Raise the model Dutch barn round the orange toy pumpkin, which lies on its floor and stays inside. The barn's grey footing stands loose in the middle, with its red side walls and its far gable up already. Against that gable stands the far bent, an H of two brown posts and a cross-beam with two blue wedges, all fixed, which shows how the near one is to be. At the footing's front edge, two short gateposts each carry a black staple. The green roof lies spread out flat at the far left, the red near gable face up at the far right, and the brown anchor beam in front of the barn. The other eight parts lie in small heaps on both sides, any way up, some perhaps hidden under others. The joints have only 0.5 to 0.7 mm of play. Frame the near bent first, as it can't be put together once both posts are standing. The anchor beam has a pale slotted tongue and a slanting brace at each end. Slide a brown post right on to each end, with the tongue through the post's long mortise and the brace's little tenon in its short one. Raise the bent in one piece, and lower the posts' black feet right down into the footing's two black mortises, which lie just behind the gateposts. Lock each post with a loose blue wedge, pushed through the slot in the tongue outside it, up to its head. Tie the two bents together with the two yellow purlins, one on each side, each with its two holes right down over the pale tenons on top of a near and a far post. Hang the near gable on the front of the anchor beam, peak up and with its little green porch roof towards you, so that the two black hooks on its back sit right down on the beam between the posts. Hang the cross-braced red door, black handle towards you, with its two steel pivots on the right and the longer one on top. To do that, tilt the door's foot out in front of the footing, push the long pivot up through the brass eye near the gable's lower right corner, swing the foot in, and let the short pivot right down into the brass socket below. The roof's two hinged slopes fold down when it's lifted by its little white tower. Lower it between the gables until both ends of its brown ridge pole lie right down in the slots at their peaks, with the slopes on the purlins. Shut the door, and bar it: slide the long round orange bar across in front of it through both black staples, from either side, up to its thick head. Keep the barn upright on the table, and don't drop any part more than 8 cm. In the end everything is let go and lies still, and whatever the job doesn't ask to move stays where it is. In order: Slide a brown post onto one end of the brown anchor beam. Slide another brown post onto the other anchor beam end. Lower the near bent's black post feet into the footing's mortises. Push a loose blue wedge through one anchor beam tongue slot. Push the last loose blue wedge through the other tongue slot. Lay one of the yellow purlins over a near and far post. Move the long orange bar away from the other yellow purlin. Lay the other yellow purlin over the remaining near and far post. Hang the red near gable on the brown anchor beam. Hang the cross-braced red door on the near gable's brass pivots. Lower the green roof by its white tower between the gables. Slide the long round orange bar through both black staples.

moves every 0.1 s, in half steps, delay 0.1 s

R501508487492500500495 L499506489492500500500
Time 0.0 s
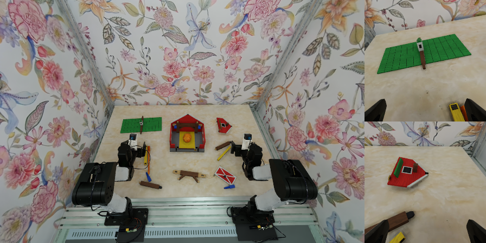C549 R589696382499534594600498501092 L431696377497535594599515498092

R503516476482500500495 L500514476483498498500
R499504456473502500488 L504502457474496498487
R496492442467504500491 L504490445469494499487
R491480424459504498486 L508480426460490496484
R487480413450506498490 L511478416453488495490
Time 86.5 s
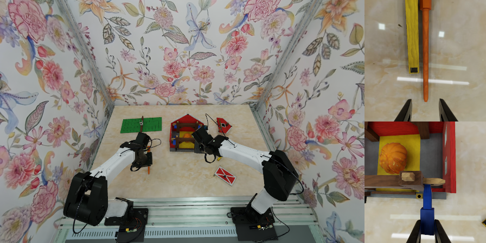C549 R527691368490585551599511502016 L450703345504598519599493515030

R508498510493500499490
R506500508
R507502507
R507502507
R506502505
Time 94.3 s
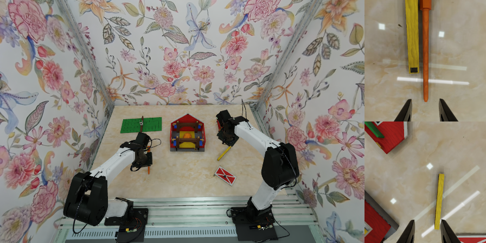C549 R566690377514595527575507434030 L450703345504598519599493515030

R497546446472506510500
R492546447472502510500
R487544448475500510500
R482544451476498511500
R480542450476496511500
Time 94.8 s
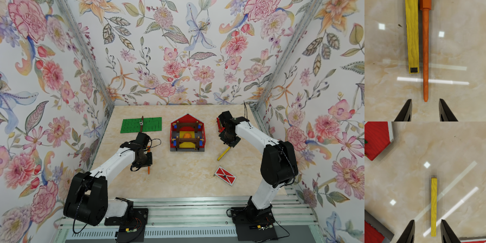C549 R569694377516596523571505430030 L450703345504598519599493515030

R479542451476496511500
R478542450478496510500
R480540447476496508500
R480540444475496510500
R480534447475496510500
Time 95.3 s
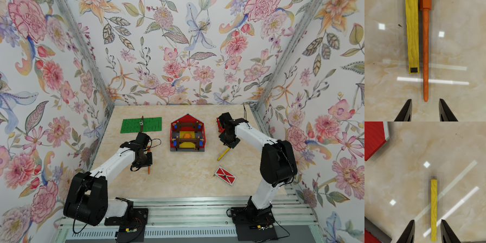C549 R569696377516596523571505429031 L450703345504598519599493515030

R479530446478496510500
R479528446478496510500
R480528447478496510500
R480524447478496510500
R480524447478496510500
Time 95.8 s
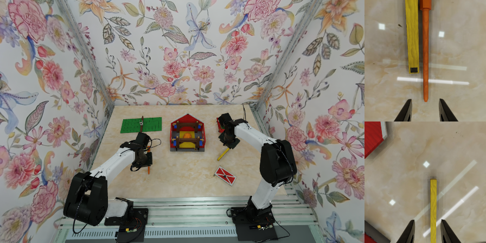C549 R569698377516596522570505429031 L450703345504598519599493515030

R482520451479496508500
R485512463483496507500
R487504475489496506500
R489502488494498503500
R494500495
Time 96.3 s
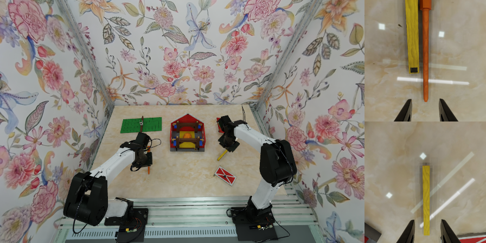C549 R568701371512598514571501430031 L450703345504598519599493515030

hold
hold
R503498503
R502498504
R502498504
R503498503
R503498503
R502498504
hold
R502498504
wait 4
R500508508504500501500 L503514506
R498518514506500503500 L506530511
R499530513 L506540511
R502540507 L506548508
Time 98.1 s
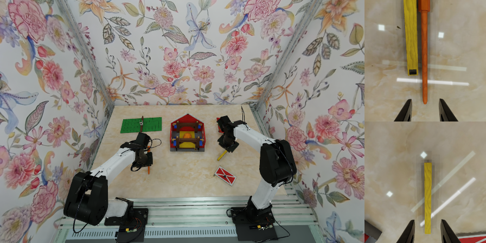C549 R567701371511598514571502430031 L451704346504598520599493515030

R503544503 L503542506499500499500
R501544501497500500500 L503536506
R501538501 L503532506499498499500
R501532501 L503530503
R503530500 L503528503
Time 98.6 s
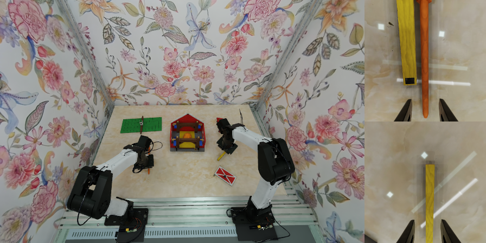C549 R567707372511598515571503430031 L451711346504598519599493515030

R504528498 L501526501
R504528498 L501524501
R504528498 L501524501
R506528497496500499500 L503518500
R507528495 L501514499499498499500
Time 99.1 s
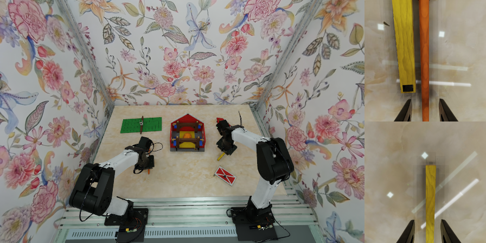C549 R567710372511598515571503430031 L451713346504598519599493515030

R505524494 L501512499
R505520494 L501512499
R507516495 L501510499
R507516495 L501508499
R505516494 L500506497
